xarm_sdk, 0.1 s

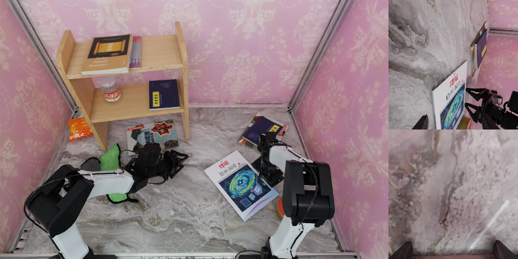R 328 -358 15, 14 -19 -97, -85 -53 -1, 74. L 353 -13 92, 50 -72 -48, 28 -38 88, 53. Camera -121 -53 877, 63 0 -78, 0 -100 0
right.set_servo_cartesian([327.9, -358.4, 14.6, -179.2, -13.6, -58.0])
right.set_gripper_position(691)
left.set_servo_cartesian([352.7, -12.7, 91.6, 118.4, 0.6, 35.3])
left.set_gripper_position(492)

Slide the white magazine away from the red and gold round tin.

right.set_servo_cartesian([288.0, -335.9, 10.6, -181.1, -12.3, -66.6])
right.set_gripper_position(695)
left.set_servo_cartesian([352.8, -12.7, 91.7, 118.4, 0.6, 35.3])
left.set_gripper_position(496)
